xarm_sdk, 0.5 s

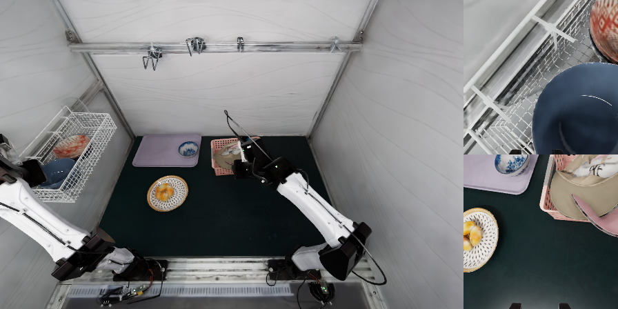R 304 -77 282, 56 43 -71, 27 -90 -33, 23. L 171 530 423, 46 52 -72, 61 -77 -17, 18. Camera -126 -53 883, 64 -1 -77, -1 -100 0
right.set_servo_cartesian([304.3, -77.5, 282.1, -155.1, -38.6, 0.7])
right.set_gripper_position(222)
left.set_servo_cartesian([171.3, 529.5, 422.8, -166.4, -42.4, 29.0])
left.set_gripper_position(177)

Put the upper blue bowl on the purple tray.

right.set_gripper_position(227)
left.set_servo_cartesian([185.6, 549.7, 405.3, -162.5, -36.4, 18.8])
